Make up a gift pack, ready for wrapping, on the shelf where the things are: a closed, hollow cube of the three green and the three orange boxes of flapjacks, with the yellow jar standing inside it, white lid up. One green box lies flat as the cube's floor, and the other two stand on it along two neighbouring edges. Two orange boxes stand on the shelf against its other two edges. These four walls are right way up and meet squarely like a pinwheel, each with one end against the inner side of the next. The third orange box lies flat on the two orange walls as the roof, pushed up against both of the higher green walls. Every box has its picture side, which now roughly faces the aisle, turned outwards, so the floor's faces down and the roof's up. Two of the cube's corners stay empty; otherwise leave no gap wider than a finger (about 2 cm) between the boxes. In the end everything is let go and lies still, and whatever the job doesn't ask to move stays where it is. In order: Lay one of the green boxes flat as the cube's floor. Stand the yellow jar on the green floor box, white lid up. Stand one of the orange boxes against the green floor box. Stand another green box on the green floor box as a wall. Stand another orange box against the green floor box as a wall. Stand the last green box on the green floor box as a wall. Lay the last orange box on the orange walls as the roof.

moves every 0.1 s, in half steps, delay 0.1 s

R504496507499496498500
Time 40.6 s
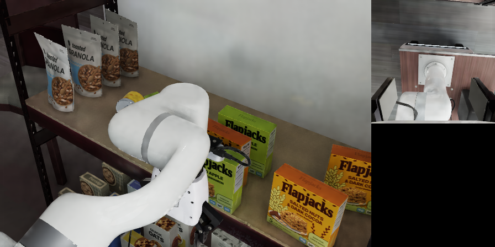C536 R497659384496600500417497556089

R517486526500488494500
R532476557500476487500
R541466589499466484500
R542462623497456480500
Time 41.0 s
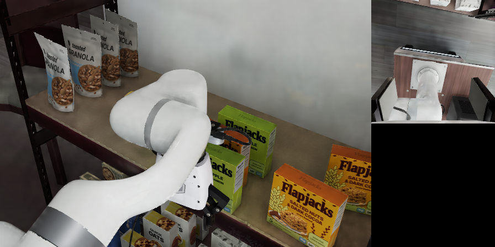C536 R503654395506600501409505541089

R536462655497448473500
R520466679498444471500
R496472698498440471500
R470482707498440471500
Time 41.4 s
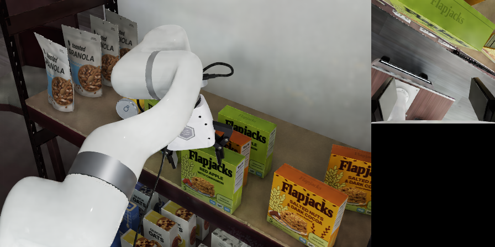C536 R507645430526596508404526501089

R441492704498440471500
R420500691498444471500
R407506667499450473500
R408512638501458478500
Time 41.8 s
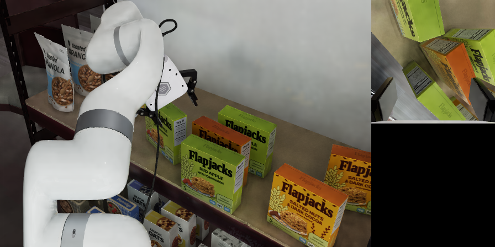C536 R493642468541588523420547463089

R424512598501470485500
R454510556499482490500
R481506524501494496500
R496502506
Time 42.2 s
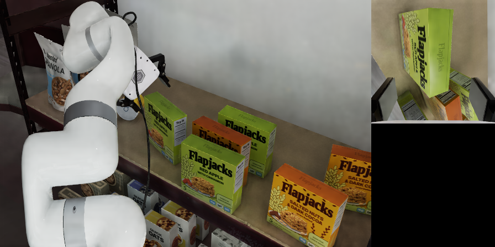C536 R482643482544585530430553452089

hold
hold
hold
R507510502
R511520507
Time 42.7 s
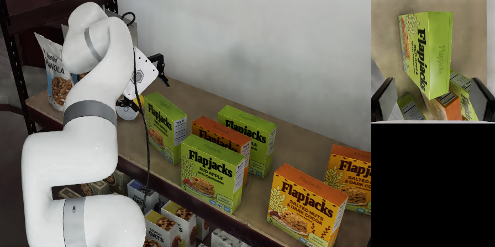C536 R482643482544585530430553453089

R515524506
R513524506
R513524506
R513524506
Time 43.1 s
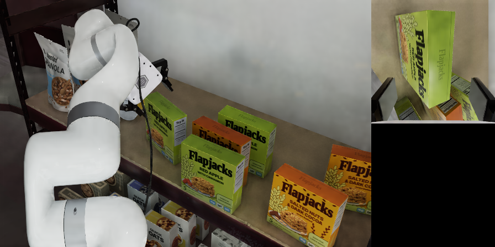C536 R484648484544585530430553453089

R513524506
R513524506
R513524506
R515524506
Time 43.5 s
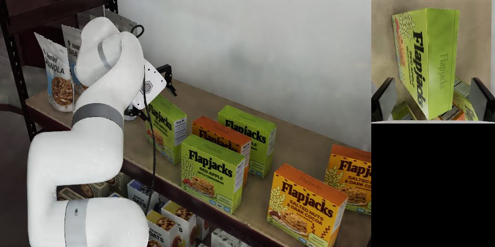C536 R487653486544585530430553453089

R513524506
R513526506
R513526508
R515524507
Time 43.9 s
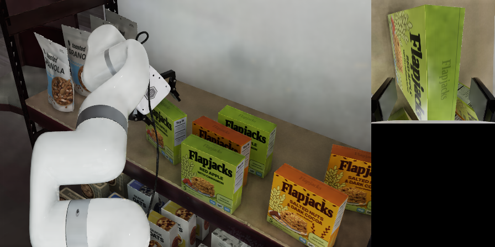C536 R489658487544585530430553453089

R510524505
R505526502
R493514492
R482502485
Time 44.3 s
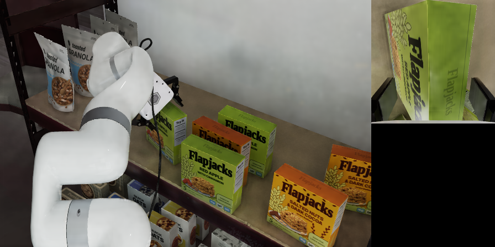C536 R491663488544585530430553453089

R478494484
R480496484
R478494484
R478494484
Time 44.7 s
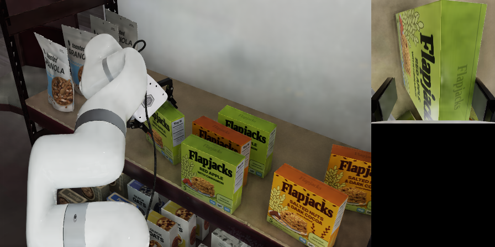C536 R486662485544585530430553453089

R476494487
R475496490
R475496494500498500469
R477496495498498501469
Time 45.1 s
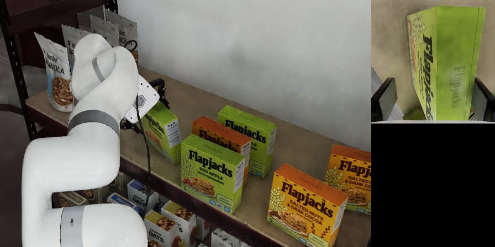C536 R481661483544585530430553452082

R484498497498500501477
R485500499500500500493
R484504497
R484502495
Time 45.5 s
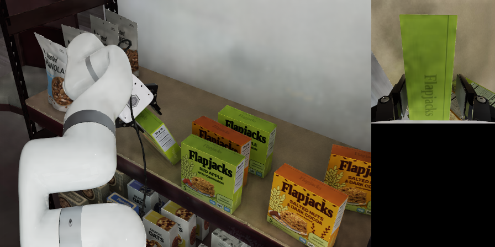C536 R477661482544585530430553452059

R484500495
R486502496
R489502498
R490502497
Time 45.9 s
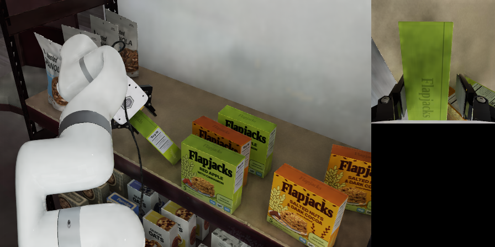C536 R474661481544585530430553452059

R493502498
R497500499500500500460
R499500498500500500460
R499500498500500500460
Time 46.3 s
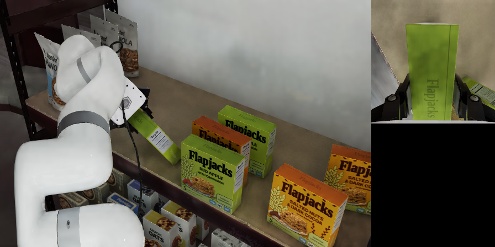C536 R473661481544585530430553452045

R500500500500500500460
R500500500500502500461
R500500500500502500461
R500500500500500500461
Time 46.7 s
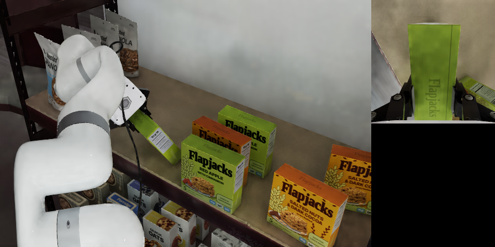C536 R473661481544585530430553452040

R500490500
R500482500
R499474503
R499474503
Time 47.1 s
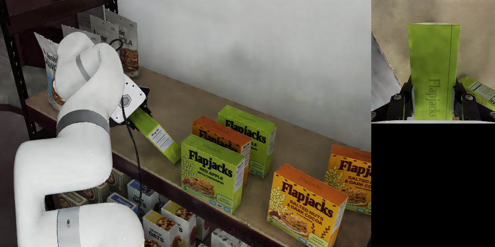C536 R473658481544585529430553452040

R499484503
R500494500
hold
hold
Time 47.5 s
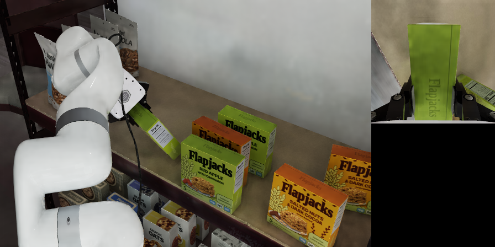C536 R473656481544585530430553452040

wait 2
R500500500501502497490
R498502501504506486490
R492502503508510474490
R482500504514512466490
R474494509520510461490
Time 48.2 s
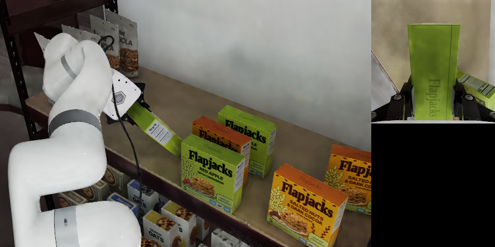C536 R473655481557576531435565460040

R464486512525506462490
R458480512526504466490
R459480510522500473490
R470490506514498485490
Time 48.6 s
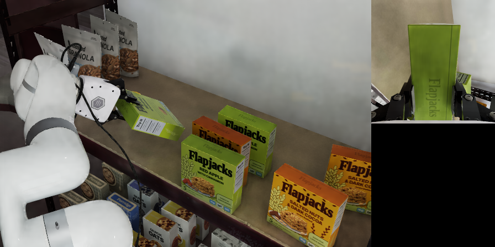C536 R466651484576552540453586478040

R490498501504498494490
hold
hold
hold
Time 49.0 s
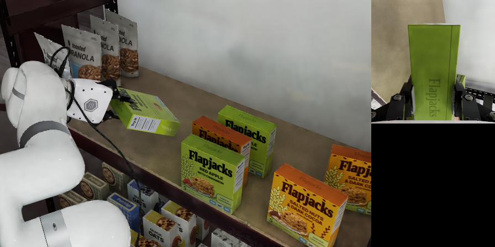C536 R464650484578547542457588480040

hold
R499508503502502495490
R496530501506502485490
R488560502510498473490
R477582500513494464490
R467592497514486461490
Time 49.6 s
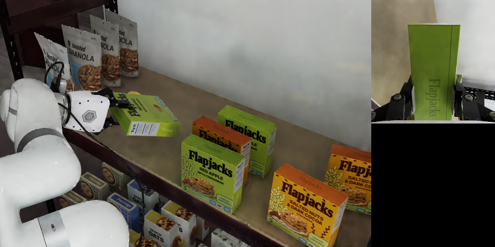C536 R462658485584528547474596490040

R458598493514478461490
R456594488512474466490
R459578487509476476490
R475552490504484486490
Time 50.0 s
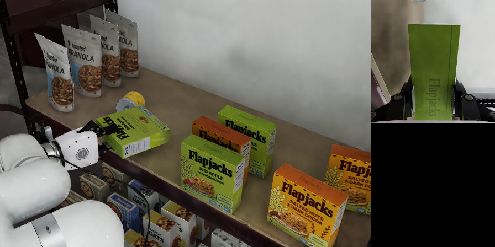C536 R454674484579504561496600499040

R490524495500494494490
R497506499
hold
hold
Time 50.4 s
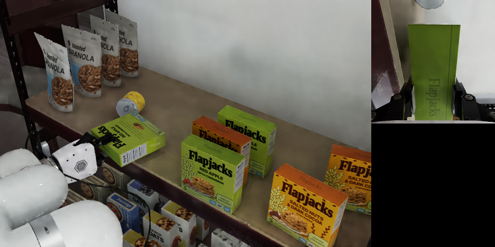C536 R452679483576500564500600499040

hold
R500508500
R500518500
R500520500
R500518500
R500512500
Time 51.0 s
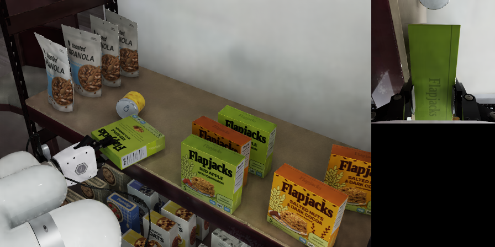C536 R452682483576500564500600500040

R500510500
R500506500500500500525
R500504500500500500525
R500502500500500500522
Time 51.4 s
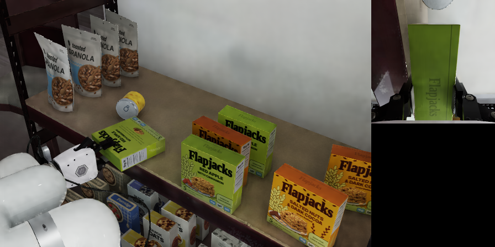C536 R452683483576500564500600500056

R500502500500500500507
hold
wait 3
R494500494
R485500486
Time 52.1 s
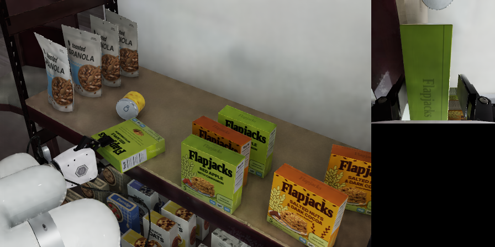C536 R451683483577500564500600500063

R482500485
R482500485
R482500485
R482500485
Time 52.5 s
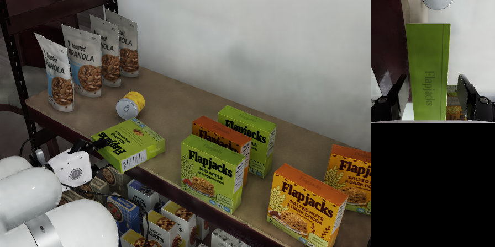C536 R447683479577500564500600500063

R482498485
R482498485
R491500493500500500460
R497502499500500500460
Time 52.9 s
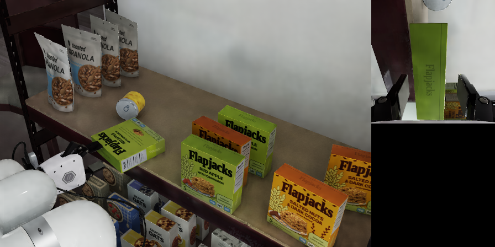C536 R444683477576500565500600500053

R500502500500500500460
R500504500500500500466
R502504499500500500477
R502504499500500500491
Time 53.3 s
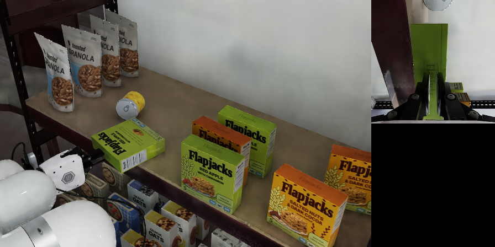C536 R444683477576500564500600500005

R506502506
R513500513
R517500513
R517500513
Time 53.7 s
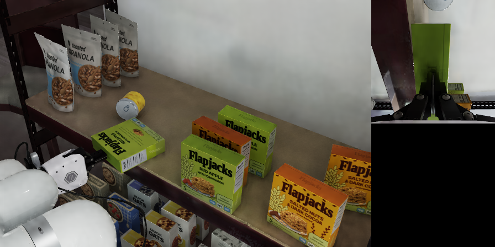C536 R446684479576500565500600500000

R517500513
R517500513
R515500514
R517500513
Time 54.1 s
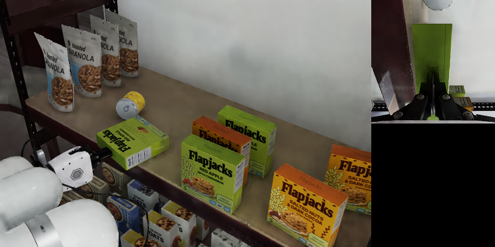C536 R450684481576500565500600500000

R517500513
R517500513
R515500514
R517500513
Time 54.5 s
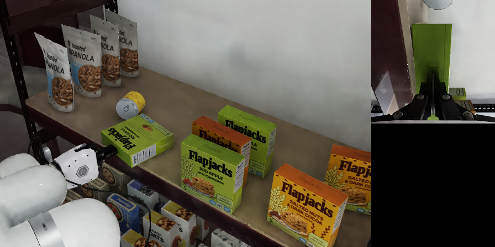C536 R453683484576500565500600500000

R517502513
R517502513
R515500514
R517500513
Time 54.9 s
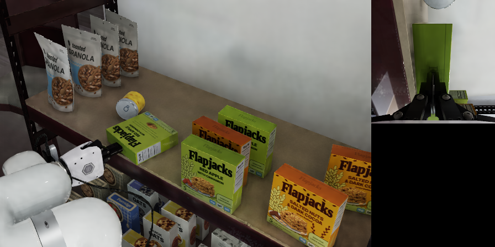C536 R456684486576500565500600500000

R515500512
R514500510
R511500509
R509500507
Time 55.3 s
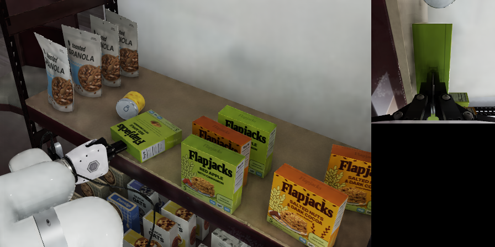C536 R459684489576500564500600500000

R503500503
hold
R492500494
R485498486
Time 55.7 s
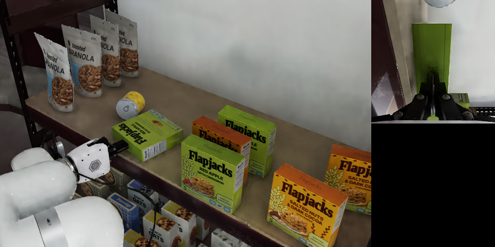C536 R459684489577500564500600500000

R483488487
R489478491
R491474493
R491472493
